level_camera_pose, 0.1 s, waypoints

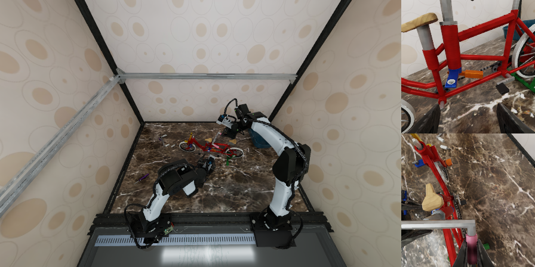R 148 592 494, -57 79 22, 44 6 90, 12. L 63 710 394, 36 7 93, 89 27 -37, 66. Camera 793, 1 76 65, 100 -1 0
R537648373443579522544506590012 L516677348536507593589527463066

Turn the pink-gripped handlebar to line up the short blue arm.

R535648375441579514527502596011 L516675348537505593590524463067
